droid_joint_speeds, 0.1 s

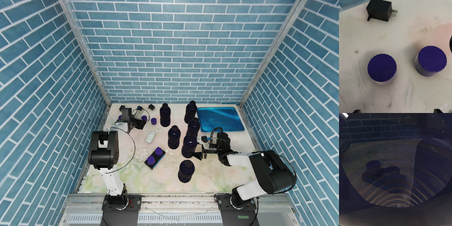R joints 16 88 24 41 -64 -20, 256 -72 131, 14 98 -17, 99 -14 -1, 74. L joints 1 108 67 -5 18 20, 488 257 81, 66 -31 -69, -44 -90 -1, 68. Camera -115 70 882, 65 -2 -76, -1 -100 2

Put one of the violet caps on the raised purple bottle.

[0.00, 0.00, 0.00, 0.00, 0.00, 0.00, 0.64, 0.07, 0.23, 0.34, -0.21, 0.05, 0.13, 0.27]
